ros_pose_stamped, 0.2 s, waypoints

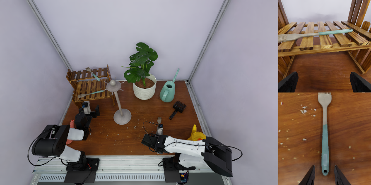R 151 -187 36, 51 -12 -85, -21 -98 1, 34. L 373 309 119, 98 3 -18, 3 -100 -1, 91. Camera -108 -62 892, 62 0 -78, -1 -100 -1
right_pose: {position: {x: 0.1514, y: -0.1872, z: 0.0365}, orientation: {x: 0.957, y: -0.098, z: 0.272, w: 0.033}}
right_gripper: {position: 0.0338}
left_pose: {position: {x: 0.3730, y: 0.3086, z: 0.1188}, orientation: {x: -0.768, y: -0.007, z: -0.640, w: 0.012}}
left_gripper: {position: 0.0906}

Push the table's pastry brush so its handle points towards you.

right_pose: {position: {x: 0.1574, y: -0.1892, z: 0.0165}, orientation: {x: 0.957, y: -0.094, z: 0.271, w: 0.035}}
